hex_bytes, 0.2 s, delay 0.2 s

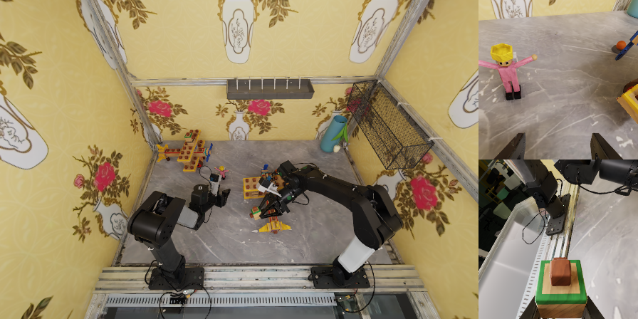R 73 696 327, -81 37 -45, -21 54 82, 30. L -89 806 501, 48 40 78, 87 -12 -48, 53. Camera 882, -1 76 65, 100 2 0

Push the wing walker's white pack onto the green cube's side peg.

8037FD8008078097FEFFF7C677685C8CB849802652
